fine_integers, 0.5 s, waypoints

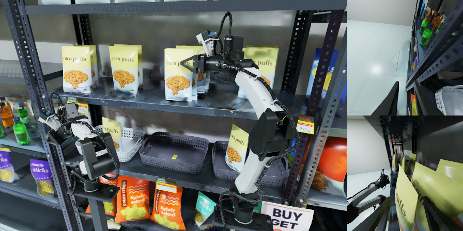R 229 -49 534, 25 97 -2, 97 -25 -6, 64. L 63 543 198, -1 89 -45, 100 5 8, 30. Camera -597 -207 675, 89 23 -40, 25 -97 0
22894,-4918,53368,-14321,-10472,-13374,6446,6284,54257,19850,-14725,-16357,-9960,3033

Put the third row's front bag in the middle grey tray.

22827,-4026,54328,-13881,-10653,-13750,0,6297,54255,19841,-14711,-16356,-9971,2998
